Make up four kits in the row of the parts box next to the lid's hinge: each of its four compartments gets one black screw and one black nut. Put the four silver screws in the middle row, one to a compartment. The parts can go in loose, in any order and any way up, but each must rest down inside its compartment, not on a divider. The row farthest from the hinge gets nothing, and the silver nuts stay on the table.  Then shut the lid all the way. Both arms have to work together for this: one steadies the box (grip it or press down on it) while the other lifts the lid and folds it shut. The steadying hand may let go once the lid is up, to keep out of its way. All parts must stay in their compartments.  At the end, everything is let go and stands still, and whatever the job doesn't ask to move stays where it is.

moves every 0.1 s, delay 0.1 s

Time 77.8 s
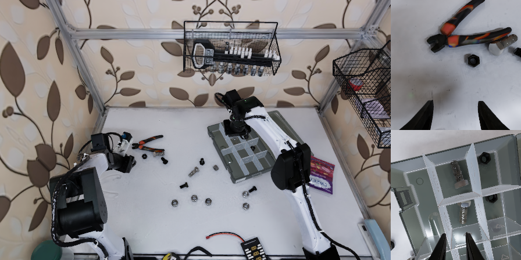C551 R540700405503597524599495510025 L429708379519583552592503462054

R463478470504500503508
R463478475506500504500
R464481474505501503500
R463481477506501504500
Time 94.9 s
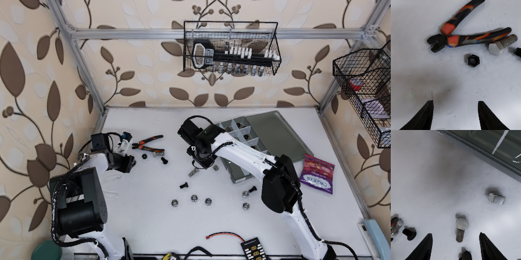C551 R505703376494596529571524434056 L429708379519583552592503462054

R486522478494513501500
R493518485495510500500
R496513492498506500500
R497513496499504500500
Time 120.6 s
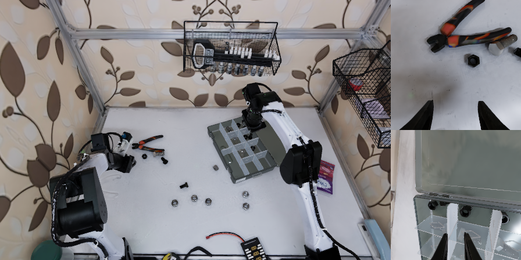C551 R563696417500595531534529411019 L429708379519583552592503462054

R488491474493477495531
R481487475495474495531
R475480476498472497517
R472471478501471498500
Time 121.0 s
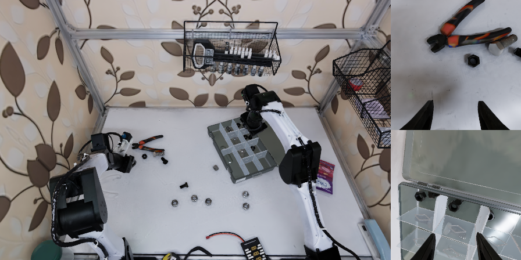C551 R561700411500598521555518418049 L429708379519583552592503462054

R472470479502471499500
R473472481504471499500
R473478482504471499500
R473480483504471499500
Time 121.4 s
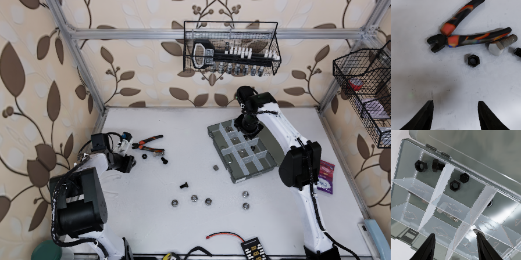C551 R554698405498598518573514433049 L429708379519583552592503462054

R471479486505471500500
R471478486505471501500
R472478484505471501500
R472478484505471501500
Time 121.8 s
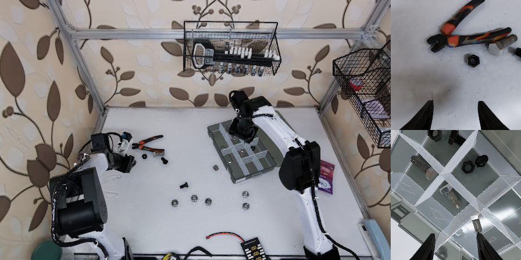C551 R547700400495599515589511455049 L429708379519583552592503462054

R471478483505471501500
R471478484505471501500
R471479482505470502500
R472480482505470502500
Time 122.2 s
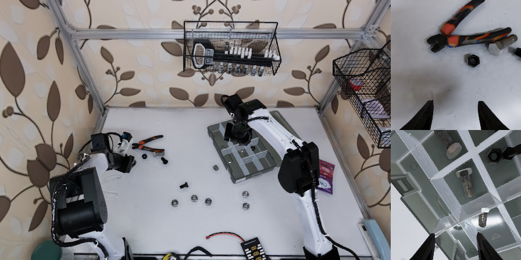C551 R540700395494599513598509481049 L429708379519583552592503462054

R472480482505471502500
R472478483505471502500
R471479482505471503500
R472480481505471503500
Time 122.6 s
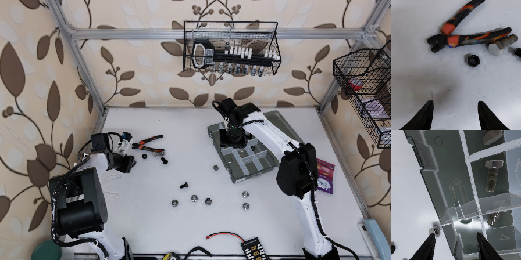C551 R533701390491599511599508508049 L429708379519583552592503462054

R472480480505471503500
R472480481505471503500
R471479481505471504500
R471480480505471504500
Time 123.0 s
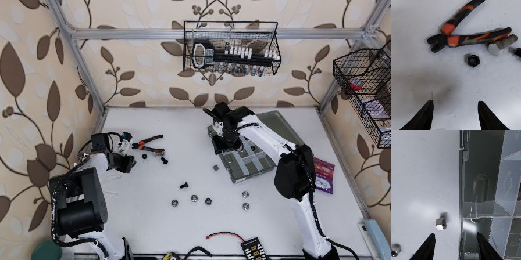C551 R526702384490599509593507535049 L429708379519583552592503462054

R472481479505471504500
R472481479504470504500
R472480479505470504500
R472480479505471505500
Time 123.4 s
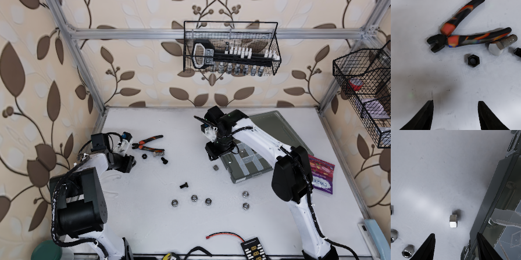C551 R519702378487599506578506562049 L429708379519583552592503462054

R472482479504471505500
R472483479504471505500
R472484478504471505500
R471485478504471505500
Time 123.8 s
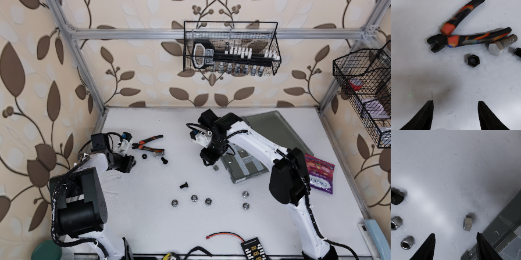C551 R513702373485599505561505579049 L429708379519583552592503462054

R471487478503470505500
R470488478503470505500
R471490479503471505500
R472496477502471504500
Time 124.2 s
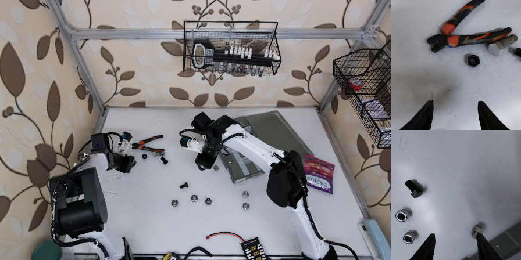C551 R506700367481598504534502594049 L429708379519583552592503462054

R473501476500471503500
R472501476500471503500
R473501476501471504500
R474500474501471504500
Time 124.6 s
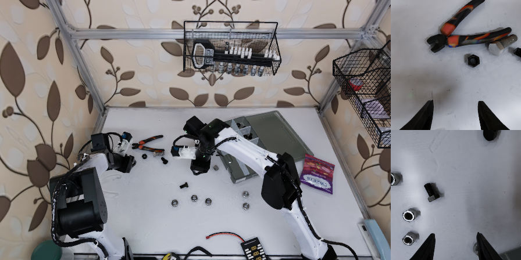C551 R499702362479598501508500600049 L429708379519583552592503462054

R474500474501471504500
R474502476500472505500
R480501480499478504500
R485503483498485503500
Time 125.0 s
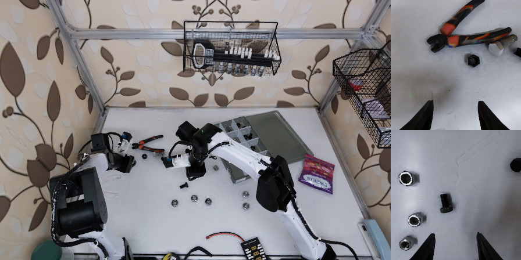C551 R494704357477597499484498599049 L429708379519583552592503462054

R488503486498490503500
R488504487498493503500
R487505487498495503500
R488507486497495502500
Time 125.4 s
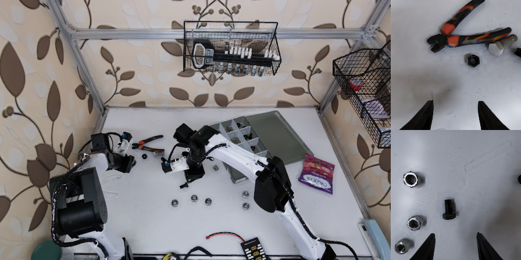C551 R492706355476597498475496597049 L429708379519583552592503462054

R489509486497496501500
R489509486497496501500
R490509487497496501500
R492507487496497501500
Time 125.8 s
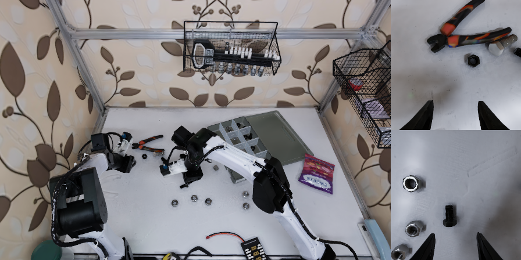C551 R490708354476597497473496596049 L429708379519583552592503462054

R493505488496498501500
R495503489496498501500
R495502489496498501500
R495502489496498501500
R495502489496499501500
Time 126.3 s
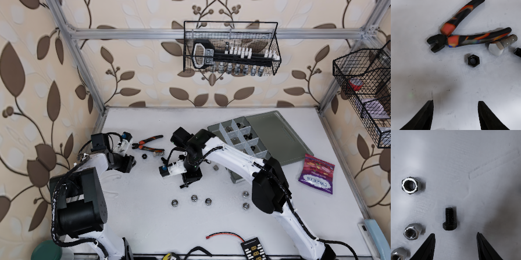C551 R490708354476597497472496596049 L429708379519583552592503462054

R496502490497499501500
R497501492
R499500496
R499498500
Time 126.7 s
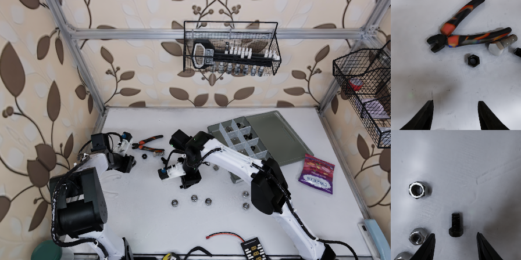C551 R489709351475597494470498595049 L429708379519583552592503462054

R500498501
R500498502
R500498501
R500497501
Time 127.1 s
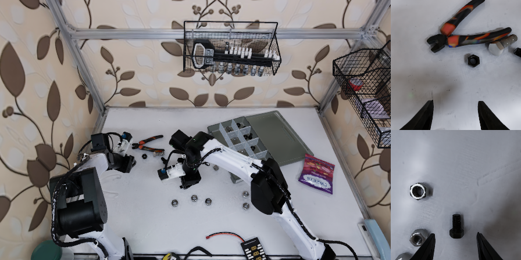C551 R489709351475597494470499595049 L429708379519583552592503462054

R501497501
R501498501
R501497501
R500496501
R500496501
R500496502
R500496501
R500496501
R500496501
R500496501
R500497501
R498504500500499500500
R496511500
R495514500
